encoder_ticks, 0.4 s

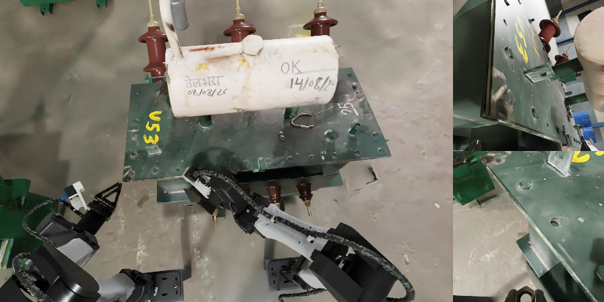R joints 43 85 34 16 -12 -3, 262 65 49, 44 70 -56, 82 -57 -7, 14. L joints 47 91 19 28 75 -25, 283 300 40, 84 -51 -18, -5 -41 91, 70. Camera 58 -22 803, 38 -2 -92, -10 -100 -1
2539,3017,2438,2228,1906,2008,14,2587,3089,2264,2368,2897,1766,70

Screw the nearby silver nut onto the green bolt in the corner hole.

2624,3133,2528,2323,1956,2057,9,2575,3193,2207,2676,2877,1498,71
